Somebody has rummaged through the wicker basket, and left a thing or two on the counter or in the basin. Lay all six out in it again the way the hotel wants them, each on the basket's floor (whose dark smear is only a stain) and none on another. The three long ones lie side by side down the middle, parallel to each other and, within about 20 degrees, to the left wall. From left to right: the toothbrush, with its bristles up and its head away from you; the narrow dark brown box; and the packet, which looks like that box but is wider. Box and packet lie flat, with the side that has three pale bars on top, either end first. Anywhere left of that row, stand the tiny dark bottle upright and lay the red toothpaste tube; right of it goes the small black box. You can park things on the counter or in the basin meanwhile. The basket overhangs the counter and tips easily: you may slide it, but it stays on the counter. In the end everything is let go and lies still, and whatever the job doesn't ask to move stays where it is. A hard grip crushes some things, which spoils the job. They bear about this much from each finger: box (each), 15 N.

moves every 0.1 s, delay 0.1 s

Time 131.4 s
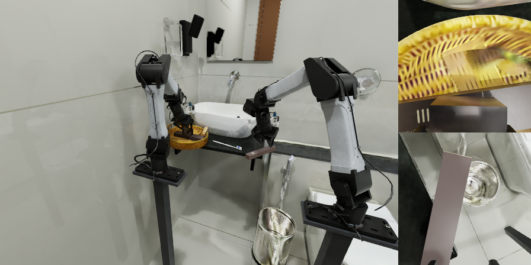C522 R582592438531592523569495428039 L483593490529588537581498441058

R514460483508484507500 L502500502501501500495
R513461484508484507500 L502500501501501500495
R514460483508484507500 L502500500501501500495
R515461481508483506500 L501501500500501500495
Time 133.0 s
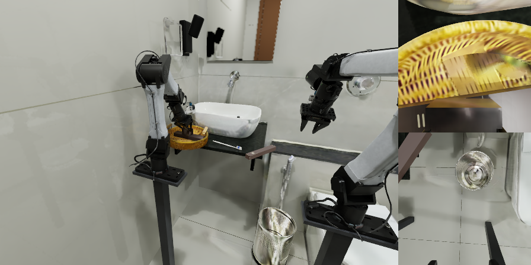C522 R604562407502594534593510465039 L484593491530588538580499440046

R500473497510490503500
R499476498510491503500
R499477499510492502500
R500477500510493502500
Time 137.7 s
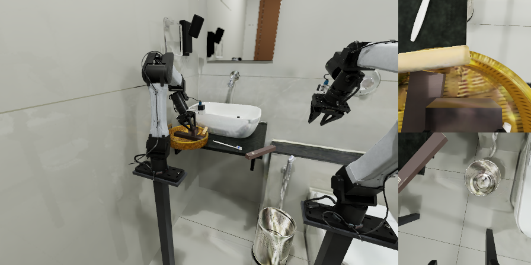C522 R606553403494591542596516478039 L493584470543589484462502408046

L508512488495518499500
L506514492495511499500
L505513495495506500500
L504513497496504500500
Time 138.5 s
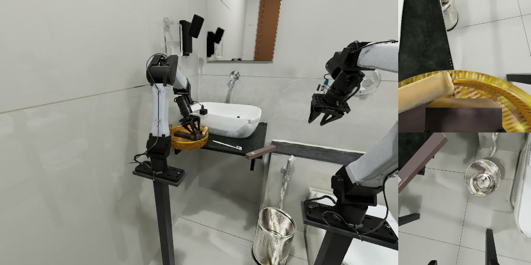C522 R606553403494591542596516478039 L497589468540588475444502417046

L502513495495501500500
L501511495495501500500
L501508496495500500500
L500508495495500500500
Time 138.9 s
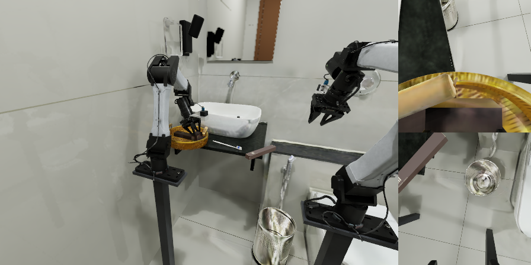C522 R606553403494591542596516478039 L498590468540588475443503418046

L500508494494500500500
L500507494494500501500
L500506495495500500500
L500502495496500500500
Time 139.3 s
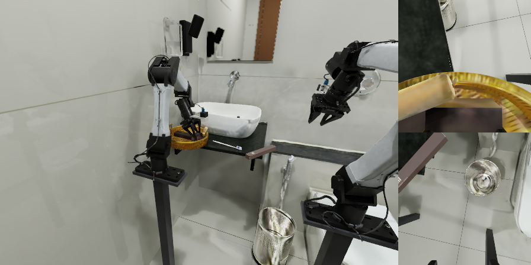C522 R606553403494591542596516478039 L498592468540588473443501418046

L500499496
L500498496
L501499498
hold
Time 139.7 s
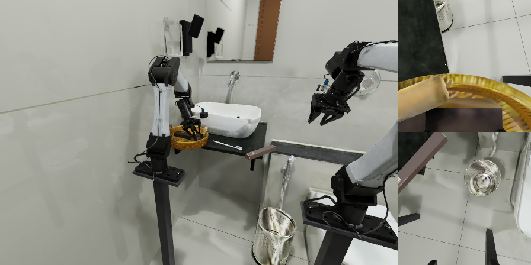C522 R606553403494591542596517478039 L497593467539587471443498418046

hold
L501498501
L501498501
L501498502
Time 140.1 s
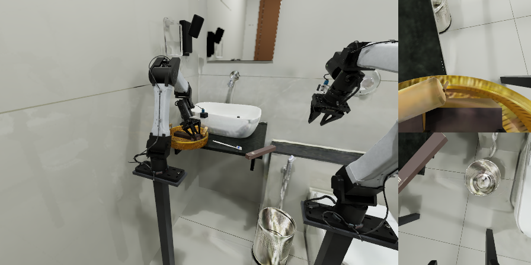C522 R606553403494591542596517478039 L497593467539587470443497418046

L501498502
L501498502
L501499502
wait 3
L500504501
L500507501
L500510501
L500512501
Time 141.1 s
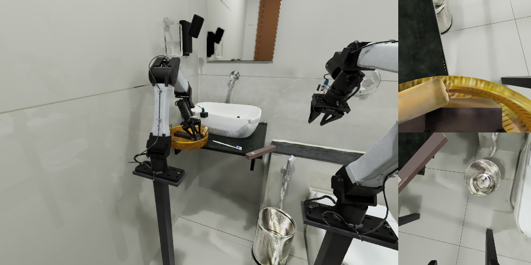C522 R606553403494591542596517478039 L498593467540587470443498418046

L500514500
L500515499
L499516498
L500513498
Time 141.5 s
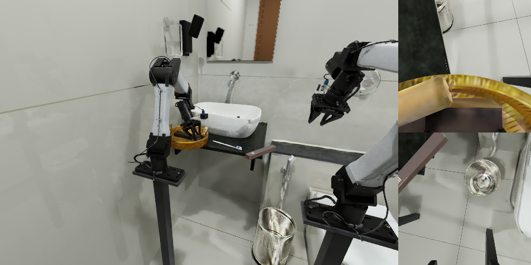C522 R606553403494591542596517478039 L498595468540587471443498418046

L500510498
L500508498
L499507498
L499507497
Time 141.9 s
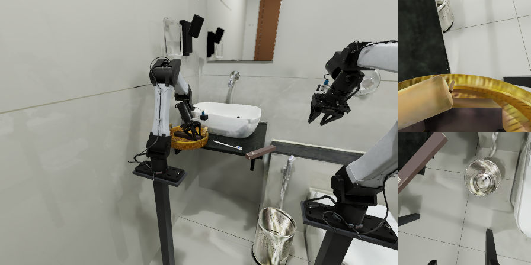C522 R606553403494591542596517478039 L498596468540587471443499418046

L499506498
L500504499
hold
hold
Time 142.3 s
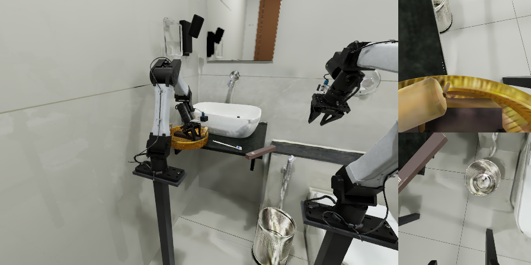C522 R606553403494591542596517478039 L498598467540587470443498418046

hold
L500501500501500500514
L500501500501500500506
hold
L499498501
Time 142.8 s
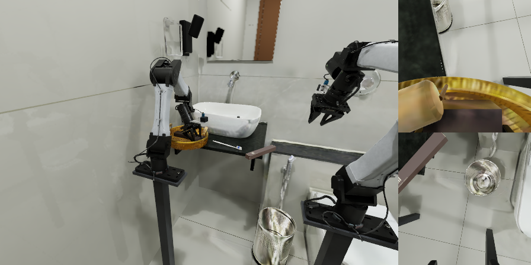C522 R606553403494591542596517478039 L498598467540587470443498418054

L499498501
L499498501
L499498500
L499484500
L499470500
L493460494501500502500
L487454488503500503500
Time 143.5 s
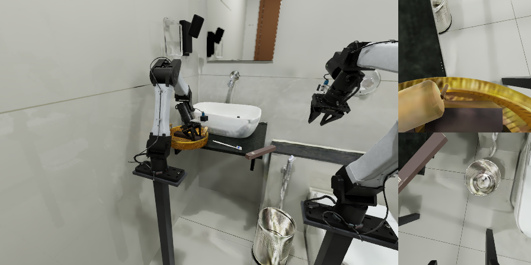C522 R606553403494591542596517478039 L498596467540587470443498418052

L475470486507501509495
L465487489509502515495
L459504493510503519495
L459511496509503520495
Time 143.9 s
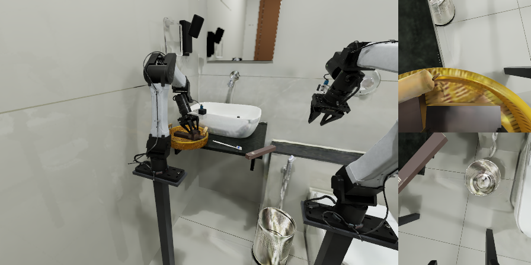C522 R606553403494591542596517478039 L493587464534591477442502419047

L463511502510503518495
L473506506510502513495
L477503507510502511495
L480502507509502510495
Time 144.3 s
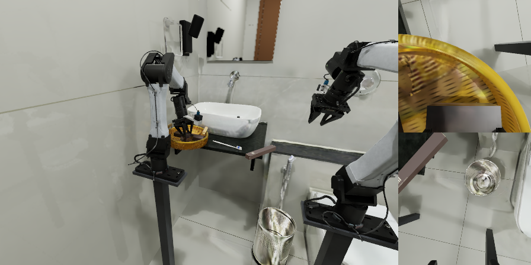C522 R606553403494591542596517478039 L485590463520596482440498420046

L481502506509502509509
L482502506508501508500
L483502505508501508500
L483501506507501507500
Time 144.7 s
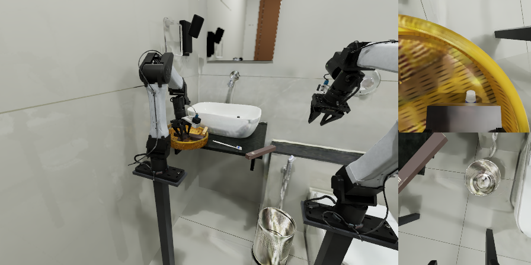C522 R606553403494591542596517478039 L481592463513598487439498421046

L484501506507501507500
L485500506507501507500
L488499505506501505500
L491497505505500504500
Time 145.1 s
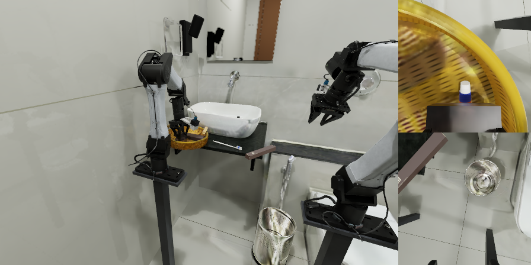C522 R606553403494591542596517478039 L478593464509599490439498421046

L493497505504500503500
L493497504503500503500
L494497503503500502500
L494497503503500502500
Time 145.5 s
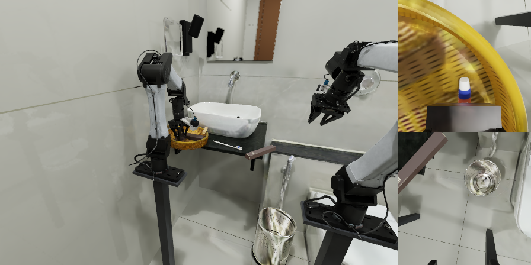C522 R606553403494591542596517478039 L477593464507599491438498421046

L495497503503500502500
L497498502
L498500500
hold
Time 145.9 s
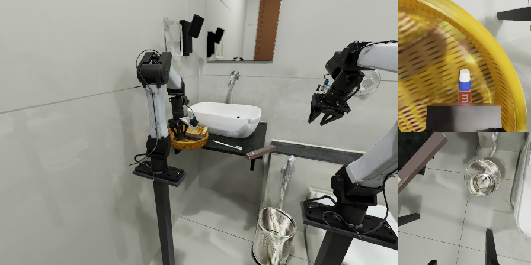C522 R606553403494591542596517478039 L476592465506600494438499421046

hold
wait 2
L503486501499500498500
L506473501498499496500
L514472503494498491500
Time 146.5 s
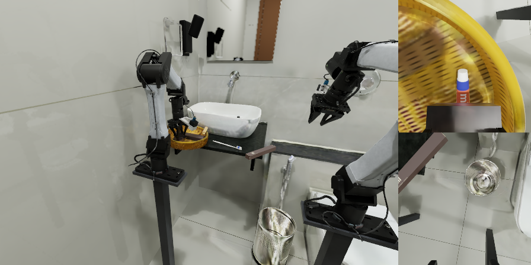C522 R606553403494591542596517478039 L476592465505600494438499421046

L523477503490497485500
L530488499485497481500
L534498496481497479500
L536500496480497477500
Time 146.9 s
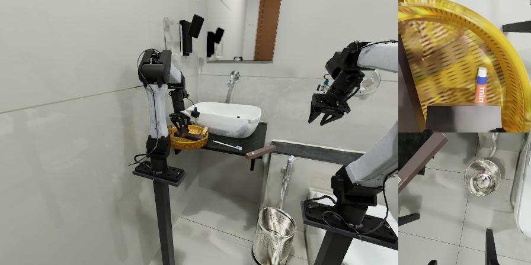C522 R606553403494591542596517478039 L481585468517598490440502420046

L537498498481496476500
L537500499482496477500
L537503499483496478500
L530511496487497483500
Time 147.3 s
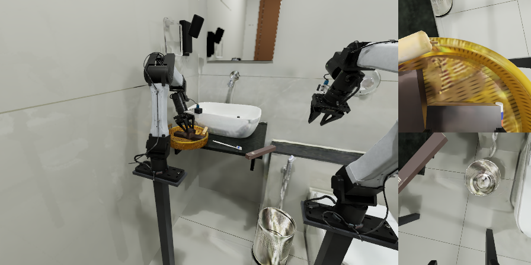C522 R606553403494591542596517478039 L489586469535591476443500418046

L524514495490498488500
L519515496494499491500
L516517496495499494500
L515517496495499495500
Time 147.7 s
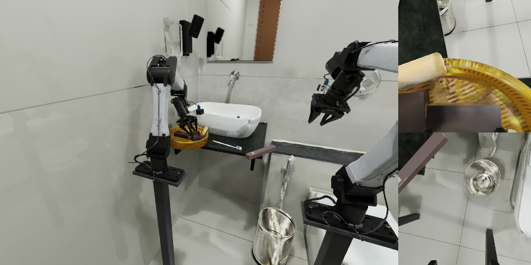C522 R606553403494591542596517478039 L494590468544585471444500417046

L513513497495499496500
L510512497495498496500
L509512497495498496500
L508513496495498497500
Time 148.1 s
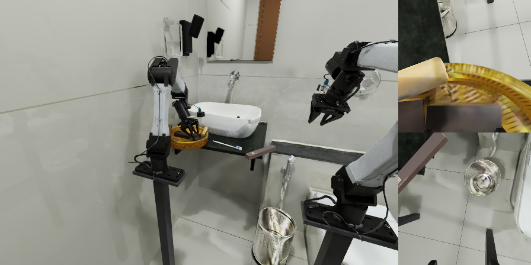C522 R606553403494591542596517478039 L495593468545585471444502417046

L508514496495498497500
L507513496495498497500
L507510496494498497500
L507507497494498497500
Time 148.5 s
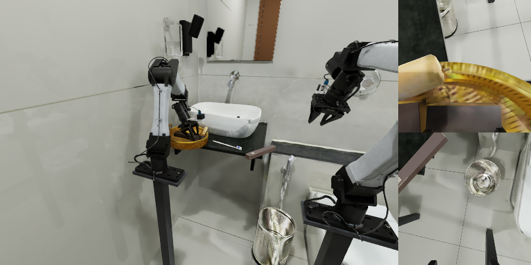C522 R606553403494591542596517478039 L495596468545584471444502417046

L507505496494498498500
L507504496495498498500
L507503496495498498500
L507503496495499498500
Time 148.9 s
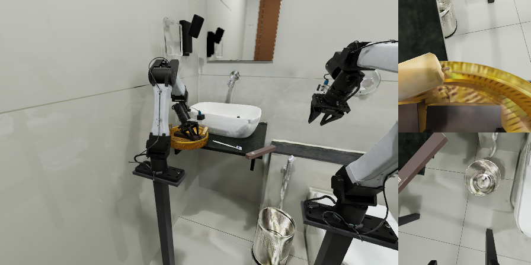C522 R606553403494591542596517478039 L496597468545584471444502417046

L506503496495499498500
L505502497496499498500
L503499499
hold
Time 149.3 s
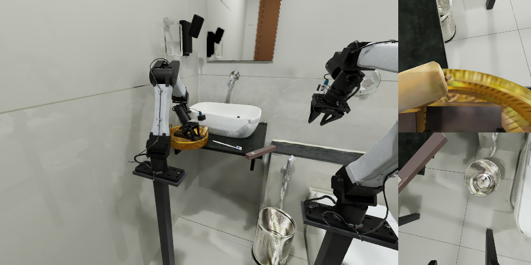C522 R606553403494591542596517478039 L497598468547582468445499416046

hold
hold
hold
hold
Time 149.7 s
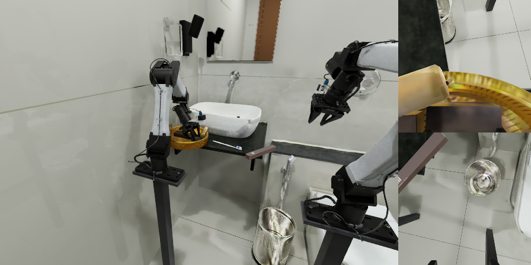C522 R606553403494591542596517478039 L497598467548582468445499416046

hold
hold
hold
hold
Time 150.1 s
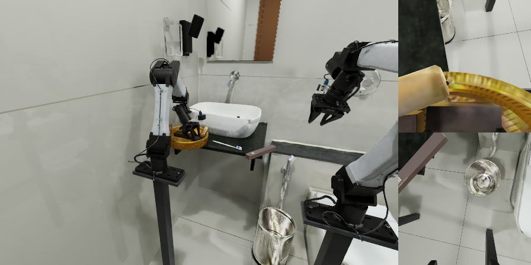C522 R606553403494591542596517478039 L497597467548582467445499416046

L499500500501500500517
L499500500501500500517
L499500500501500500509
hold
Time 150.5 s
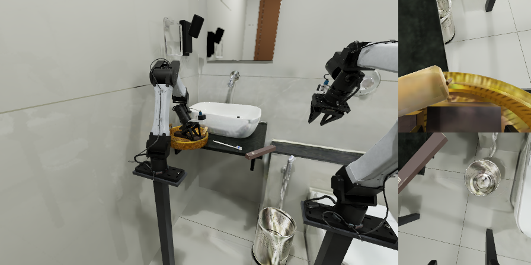C522 R606553403494591542596517478039 L497597467548582467445499416062

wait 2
L499487500
L499473500
L500461499502501502500
L501453498504501503500
L490468495506502509495
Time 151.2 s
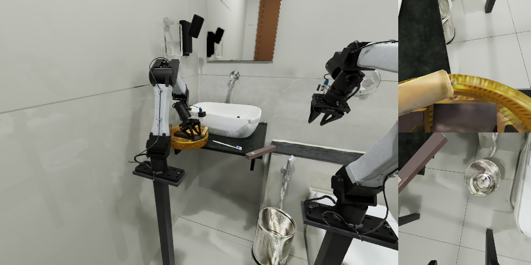C522 R606553403494591542596517478039 L498591468548582468445500416062

L478486491507502514495
L467503492509502519495
L461512492511502522495
L461514496513502522495
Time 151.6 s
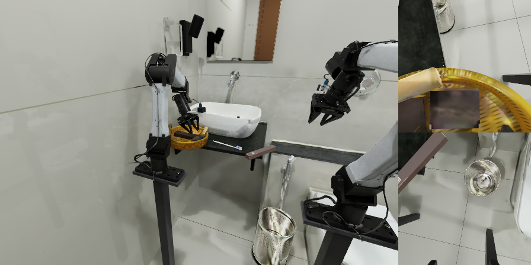C522 R606553403494591542596517478039 L493586465538588473443500418055

L464512503514502520495
L468510507514502517495
L476507509511501513495
L479506508510501511495
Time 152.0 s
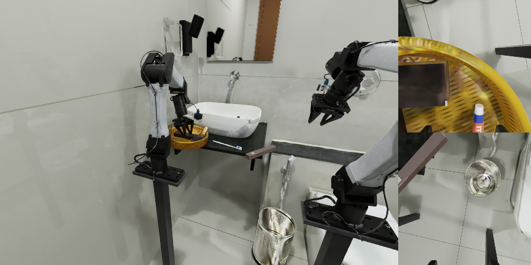C522 R606553403494591542596517478039 L485590463522596481440498420048

L482504508509501510495
L482504506508501509495
L483503506508501508495
L484502506508501508495
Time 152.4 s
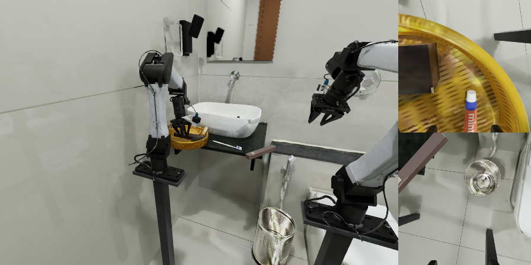C522 R606553403494591542596517478039 L481591463515598485440497420041

L485502506508501508495
L485502506508501508495
L488501506507501506495
L491500506506501504495
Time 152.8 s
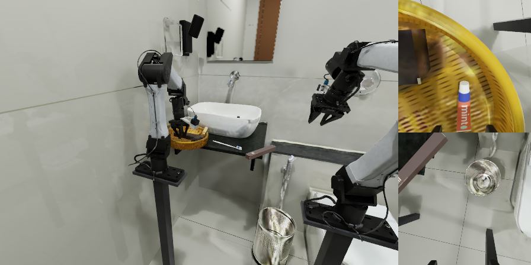C522 R606553403494591542596517478039 L478593463509599489440497420033

L493499507505501503495
L494499506505501503495
L494499505504501502500
L494499505504501502500
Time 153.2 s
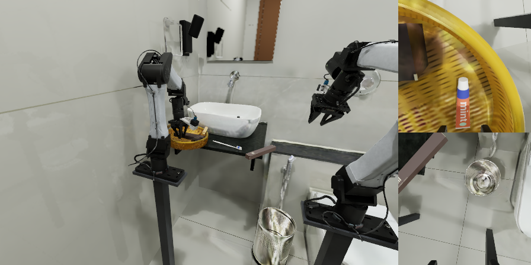C522 R606553403494591542596517478039 L477593464508599491439497421026

L496499504503500502500
L497499503
hold
hold
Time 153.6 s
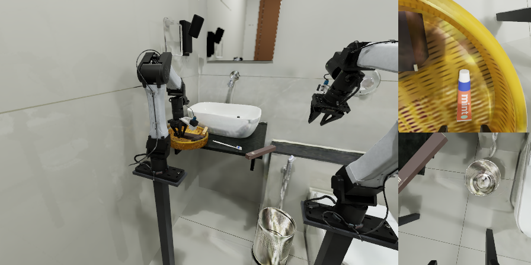C522 R606553403494591542596517478039 L476592465506600494439498421026

hold
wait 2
L502508499
L503516498
L502515498
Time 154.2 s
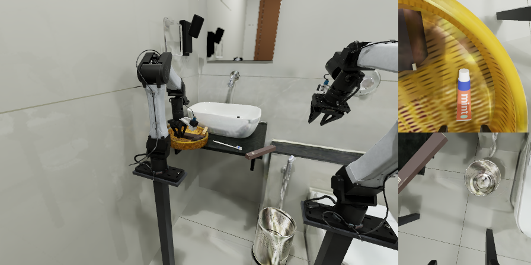C522 R606553403494591542596517478039 L476593465505600494439498421026

L502515501
L503515503
L503517502
L503515501
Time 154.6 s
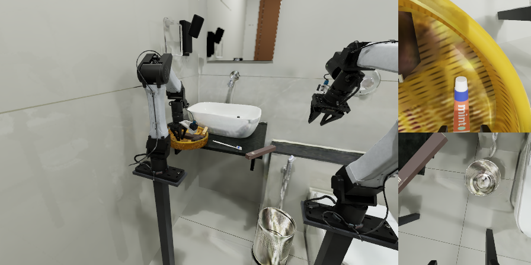C522 R606553403494591542596517478039 L476597464506600495439499421026

L503514501
L503513501
L503514500
L503515499
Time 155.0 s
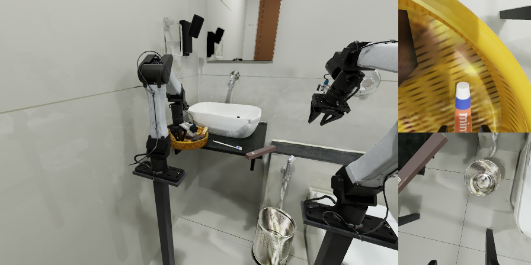C522 R606553403494591542596517478039 L476600465506600496439500421026

L503515499
L503512499
L502508499
L502506500
